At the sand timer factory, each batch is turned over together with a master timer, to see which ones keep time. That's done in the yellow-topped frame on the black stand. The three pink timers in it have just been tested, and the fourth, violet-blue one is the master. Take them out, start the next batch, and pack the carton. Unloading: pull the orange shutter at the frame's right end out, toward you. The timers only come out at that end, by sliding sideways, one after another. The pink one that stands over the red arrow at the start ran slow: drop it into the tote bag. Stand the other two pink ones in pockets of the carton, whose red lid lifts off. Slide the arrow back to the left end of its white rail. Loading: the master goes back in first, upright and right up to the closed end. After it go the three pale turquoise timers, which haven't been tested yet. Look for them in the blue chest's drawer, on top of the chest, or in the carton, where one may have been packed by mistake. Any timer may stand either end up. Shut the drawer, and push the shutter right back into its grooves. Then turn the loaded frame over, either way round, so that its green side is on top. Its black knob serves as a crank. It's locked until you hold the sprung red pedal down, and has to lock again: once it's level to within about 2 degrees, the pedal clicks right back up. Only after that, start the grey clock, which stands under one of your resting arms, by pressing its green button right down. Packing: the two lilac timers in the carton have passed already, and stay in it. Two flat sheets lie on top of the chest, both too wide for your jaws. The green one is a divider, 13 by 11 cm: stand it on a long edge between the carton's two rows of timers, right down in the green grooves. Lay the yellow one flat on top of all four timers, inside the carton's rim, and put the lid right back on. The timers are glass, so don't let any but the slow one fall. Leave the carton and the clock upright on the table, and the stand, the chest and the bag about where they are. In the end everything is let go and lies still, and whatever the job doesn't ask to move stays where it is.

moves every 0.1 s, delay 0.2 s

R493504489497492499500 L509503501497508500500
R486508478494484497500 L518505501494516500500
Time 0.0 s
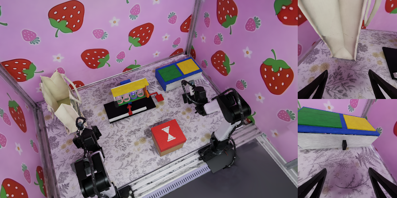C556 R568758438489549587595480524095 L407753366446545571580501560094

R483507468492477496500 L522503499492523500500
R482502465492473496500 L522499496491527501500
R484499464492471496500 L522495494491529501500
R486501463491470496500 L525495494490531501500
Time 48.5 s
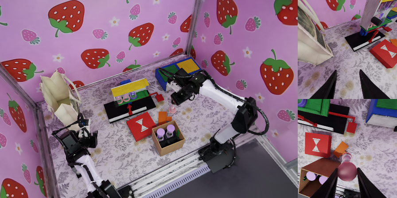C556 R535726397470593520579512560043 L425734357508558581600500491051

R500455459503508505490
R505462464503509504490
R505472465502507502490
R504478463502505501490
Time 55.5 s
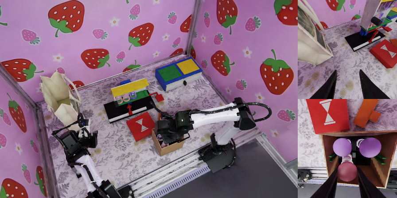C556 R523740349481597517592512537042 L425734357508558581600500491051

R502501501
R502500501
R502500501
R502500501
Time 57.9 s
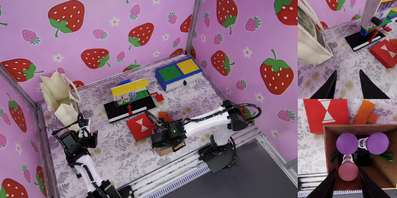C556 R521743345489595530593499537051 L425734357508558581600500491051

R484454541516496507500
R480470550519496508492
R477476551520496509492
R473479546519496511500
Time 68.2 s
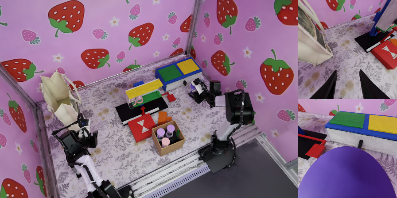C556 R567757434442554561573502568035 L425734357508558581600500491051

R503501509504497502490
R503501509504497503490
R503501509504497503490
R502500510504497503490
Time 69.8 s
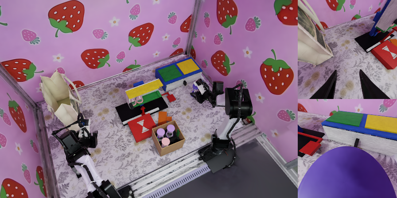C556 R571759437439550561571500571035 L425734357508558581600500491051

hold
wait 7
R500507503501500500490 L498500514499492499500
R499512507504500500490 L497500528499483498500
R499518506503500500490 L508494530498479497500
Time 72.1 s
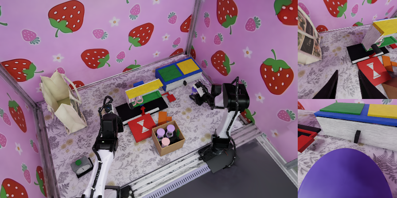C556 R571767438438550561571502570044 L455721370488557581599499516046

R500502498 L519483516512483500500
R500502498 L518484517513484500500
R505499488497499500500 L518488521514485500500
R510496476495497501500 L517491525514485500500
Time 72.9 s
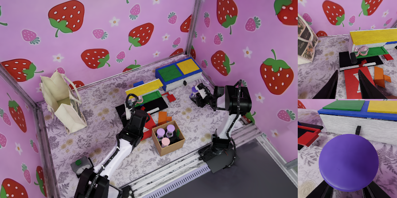C556 R574766432439552559571505570051 L476722379475547585596500529046

R515472473497502504512 L503507524504496501500
R514465477499505504500 L498509523502497501500
R511466478498507504500 L492505523502497501500
R509465478497509505500 L488502523503497501500
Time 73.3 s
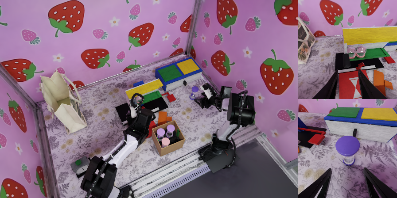C556 R580757427440551561574505567072 L479727385472545585595500531046

R502463482499511504500 L492498518503498501500
R496463485501513504500 L497496512503499501500
R494470489500513503500 L499493507
R483478494501511503500 L499492506
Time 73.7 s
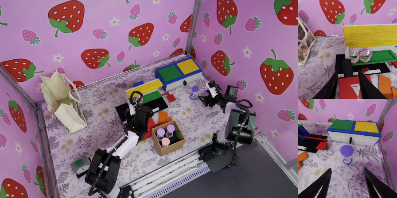C556 R582743423446547570579502561072 L476730390470545584594501533046

R475485498502510502500 L499493505
R477492500501509502500 L499494505
R476492505504508501500 L498495504
R475491510506508501500 L498498502
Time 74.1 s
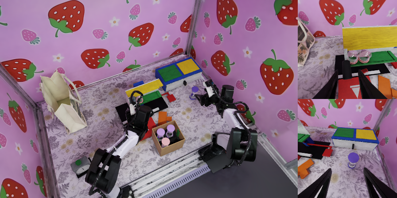C556 R574736419448543574582501557072 L477729390470544585594500533046

R475493509506506501500 L497500501
R474498511505506502500 L498500500
R475503513504507502500 L498500500
R470507513503507502500
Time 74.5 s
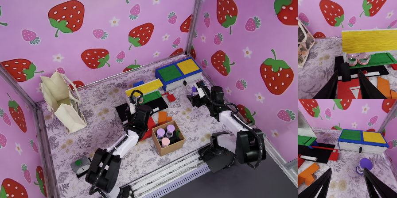C556 R563736419448542575582500557072 L477728391470543585594500533046

R471512512501508501500
R475513513500511501500
R478516513499512501500
R485509513500512501500
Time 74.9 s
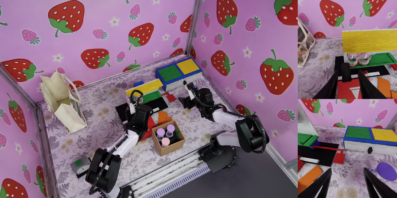C556 R551744420449546573582501557072 L477728391470543585594500533046

R485507513500510501500
R484504515501508501500
R481505514500505500500
R483504513500504500500
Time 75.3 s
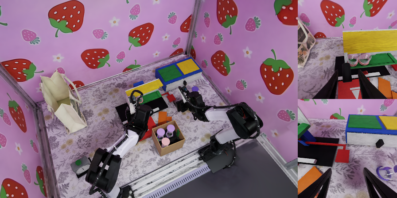C556 R545754419455553572585501552072 L476728391469542585594500534046

R488497513502503501500
R490495515503503502500
R491495516503502502500
R490495516503502502500
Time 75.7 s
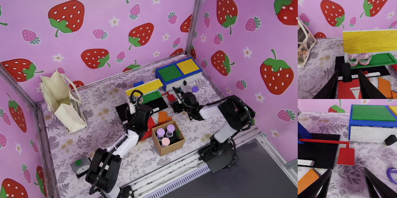C556 R541760420458558570586501551072 L476728391469542585594500534046

R490494516504501502500
R491493515504501503500
R491493515504501503500
R491493515504500502500
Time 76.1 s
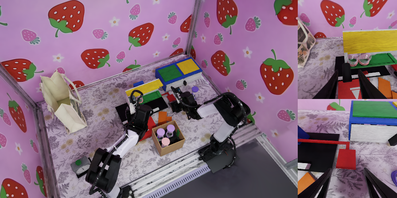C556 R539763422459559569586501551072 L476728391469542585594500534046

R491492514504500502500
R492491512504500502500
R493490510504500503500
R495489510504500502500
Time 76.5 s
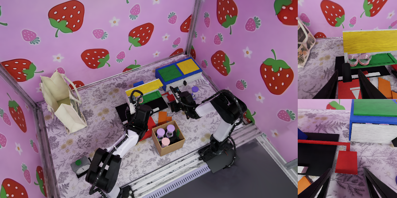C556 R538764424459559569586501551072 L476728391469542585594500534046

R495489509504500502500
R495490509503500502500
R495490508503500502500
R496491507503500502500
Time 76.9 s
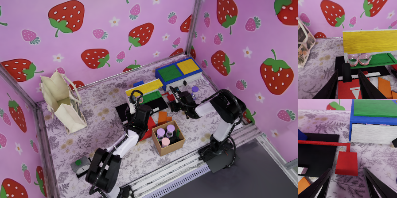C556 R538764424459559569586501551072 L476728391469542585594500534046

R497495504
R499498502
hold
hold
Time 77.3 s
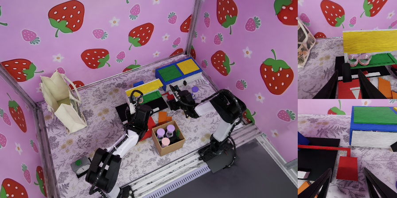C556 R536762426457556571586501551072 L476728391469542585594500534046

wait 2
R497504505500500500492 L498501502500500499492
R494508510500500500492 L496502505500500499492
R495507509500500500484 L497501505500500500484
R498503505500501500488 L500500504500501499487
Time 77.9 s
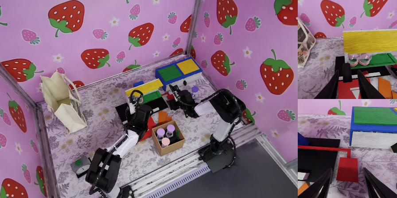C556 R536762427457556571586501551067 L476728392469543585594500534040

R501498502501501501494 L503499502500502499492
R501497502 L504498501
R501498501501501501492 L503499501500502499492
R501498501500500500492 L503499501500502499492
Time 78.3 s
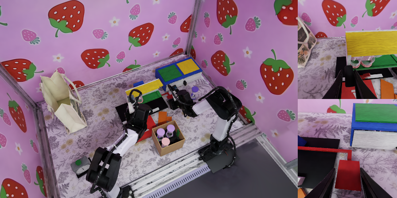C556 R534764428458557571586501551054 L475729392468543584593501536026

R501499500500500500484 L503500500500502499486
R500499499500500500484 L501500500500501500487
R500499499500500500484 L501500500500501500492
R500499499500500500492 L501500500500501500492
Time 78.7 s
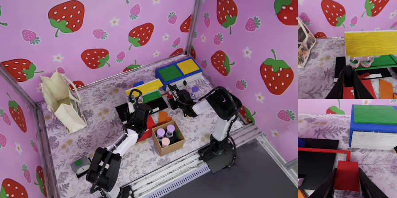C556 R535764429458556571587500550046 L475729393469543585594500535019

R500499499500500500492 L501500500500501500492
R500499499500500500492
hold
hold
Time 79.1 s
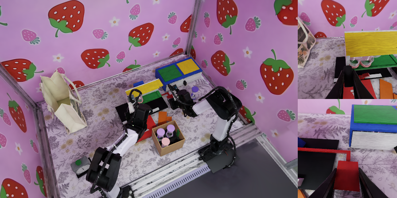C556 R535764429458556572587501550046 L475729393469543585594500535019

hold
R491495500501499502490 L490500500500499501490
R481490501502498504490 L479500499500497502490
R473486502503497506490 L469500499500495504490
R464481503504495508490 L459500498499492505490
R456476503505492510490 L452499496499490506490
R449471504507490512490 L445499494499487507490
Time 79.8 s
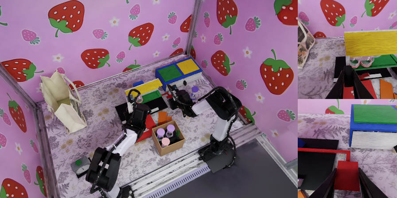C556 R534764429460557572588500548046 L474729393470543585594499534019

R449471503507490512490 L446498493499487507490
R450472502507490512490 L447498492499488507490
R451472502507490512490 L448498492498488507490
R452471502507490512490 L449499492499488507490
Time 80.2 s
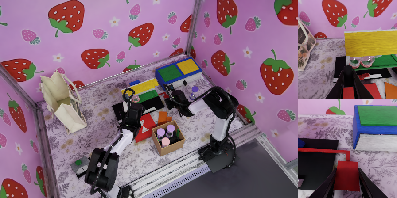C556 R529764429461557573588501547046 L468729395470543585594499533019

R452471502506490512490 L449498492499488507490
R452471502506490512490 L449499492499488507490
R451471502506490512490 L449498492499488507490
R451472501506490512490 L449498492499489506490
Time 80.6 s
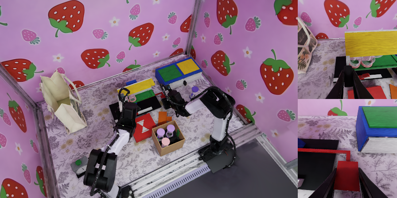C556 R524763429462556573589501546046 L463729395471543586594499533019

R451471501506490512490 L449498492499489506490
R451471501506490512490 L449498492499489506490
R456471501506490512490 L455497491498488507490
R461471501506490512490 L460498490498488507490
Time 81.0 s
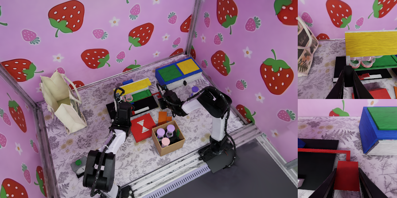C556 R519764429462556574589502545046 L457729396472543586595498532019

R466471501507490511490 L464498490498488507490
R467471501507489511490 L465497490499488506490
R473477501505491509490 L472498491499491505490
R478482501504493507490 L478498493499493504490
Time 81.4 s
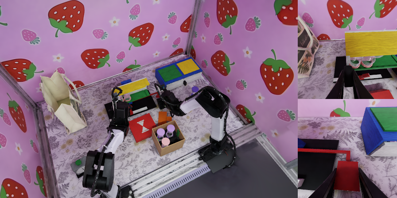C556 R517764429463556574590502544046 L455729397472543586595499532019

R482486502504494505490 L482498494499495504490
R485488502503495504490 L486498494499496503490
R487491502503495503490 L488498495499497503490
R490493502502496502490 L490498496500498503490
R492495502502496501490 L493498496500499502490
R494497502501497500490 L495498497500500502490
R496499502 L497497498500501502490
R497500502501498499490 L498497498
R497500502 L498498498
R497499502 L497498498
R497499502501498499528 L497497498500501502526
R497499502501498499528 L498497498500501502526
R499501502501499499519 L498497497500500501519
R505507500 L499497497
R508510499498502498500 L499499497
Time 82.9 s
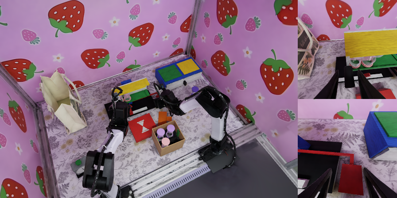C556 R514761430459555573588502548072 L455729397473543586596501530043

R508509499498503498500 L499501498
R507509498498503498500 L500503498
R506509497498502498500 L499503499
R507509498498502498500 L499503499
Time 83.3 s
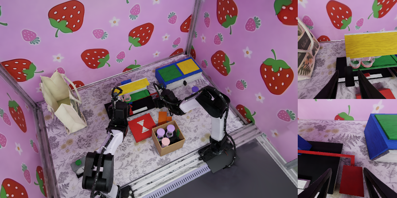C556 R514761430458554573587502549072 L455728396473542587596501529044

R506508499498502498500 L500502499
R503505499
R502503499 L499502499
L499502499
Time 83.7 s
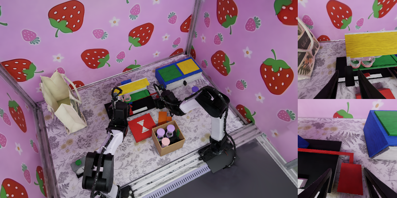C556 R515763430460555573588501548072 L455728396473542587595500530044

hold
hold
hold
hold
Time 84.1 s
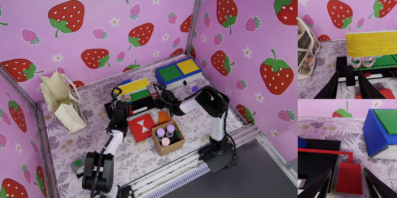C556 R516763430461556573588501547072 L454729396472543586595500531044

hold
R505490496499501498500 L505499486498501500500
R511481492497502496500 L509497472495502500500
R512476492497503496500 L510496470495502500500
R513467486501505498500 L512488468497507499507
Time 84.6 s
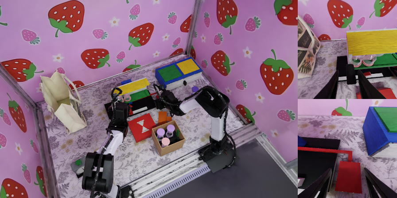C556 R517764429462558572589500546072 L455729394472544585595501531044

R515467478503506498500 L511489466498512498507
R515470473503507498500 L513492465497515497500
R508470470503507498500 L508492471499518497500
R499469471504507499500 L501495478500519497500
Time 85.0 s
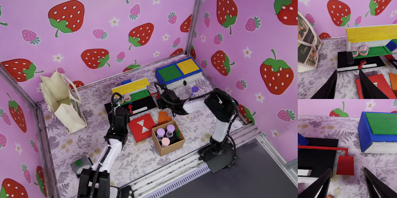C556 R521756424467560573590497543072 L457725383478545586597500525050

R494471471504507499500 L496500482500518498500
R486468477504506501492 L495504486500518499500
R479462484504506503492 L494504490501517500500
R473459486504505504484 L490506492502516501500
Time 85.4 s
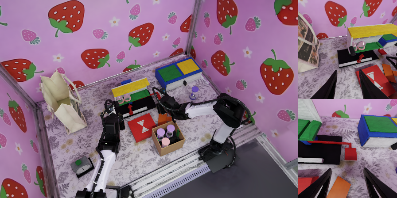C556 R519751413471559575591493540071 L454722375489545589599496514050

R480467491504505503484 L496502496502514501500
R479475491503504502484 L496502497503514502500
R476481492502504500491 L493502498503514503500
R467478490502502500495 L485507495503513503500
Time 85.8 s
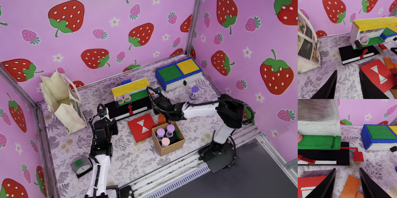C556 R510740408470555578592495538050 L448726371496547588600495507050

R473479493 L491504497503512503500
R473480495502502502500 L491505496502511502500
R471483497 L488507494500510502500
R461482496501501502500 L479511491499508502500
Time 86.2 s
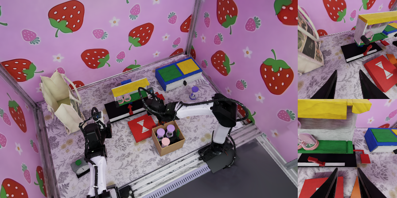C556 R501736405470554579592495538043 L441730368500548588600497502050

R470484496 L486510493499507502500
R471485499501501502500 L495509492498509501500
R470487501502501502500 L500506492499511501500
R465487502502501503500 L499505491499510501500
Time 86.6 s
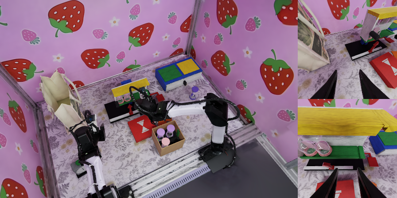C556 R490733404470554579593497538043 L432732365500549587600499501050

R469489500502500503500 L499504492499509501500
R478489500 L503503495499509500500
R482489501 L505501498500508500500
R484490501 L506499500500507500500
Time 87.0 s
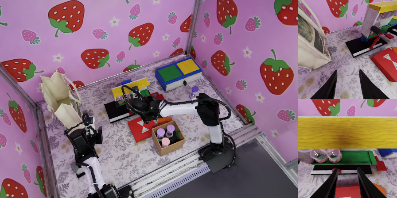C556 R480732405469552579593498538043 L430734362502550586600500497050

R484491501501500502500 L506497502501506499500
R486492500 L505497502501505499500
R488492500 L504496503502505499500
R487492500 L504495503502504499500
